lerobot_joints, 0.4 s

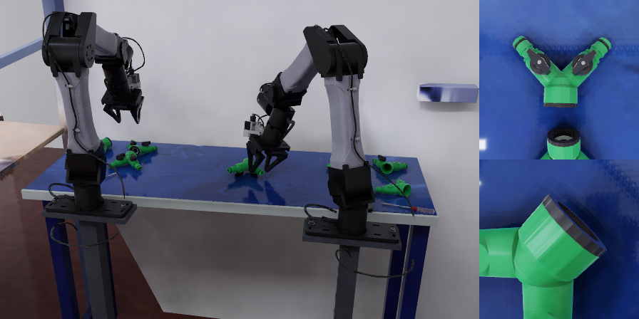R joints 34 105 62 -32 -14 -7, 280 -65 34, 6 34 -94, 68 -70 -21, 54. L joints 4 85 63 -45 2 4, 341 336 134, 39 1 -92, 0 -100 -1, 54. Camera -1010 -241 610, 91 16 -39, 18 -98 0
{"right_j1.pos": 34.2, "right_j2.pos": 104.7, "right_j3.pos": 62.5, "right_j4.pos": -32.4, "right_j5.pos": -13.6, "right_j6.pos": -6.7, "right_grip.pos": 59, "left_j1.pos": 4.5, "left_j2.pos": 85.0, "left_j3.pos": 63.3, "left_j4.pos": -44.8, "left_j5.pos": 2.3, "left_j6.pos": 4.0, "left_grip.pos": 59}

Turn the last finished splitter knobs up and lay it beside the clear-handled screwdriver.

{"right_j1.pos": 34.5, "right_j2.pos": 105.0, "right_j3.pos": 60.7, "right_j4.pos": -32.1, "right_j5.pos": -15.3, "right_j6.pos": -6.0, "right_grip.pos": 59, "left_j1.pos": 4.5, "left_j2.pos": 85.0, "left_j3.pos": 63.3, "left_j4.pos": -44.8, "left_j5.pos": 2.3, "left_j6.pos": 4.0, "left_grip.pos": 59}
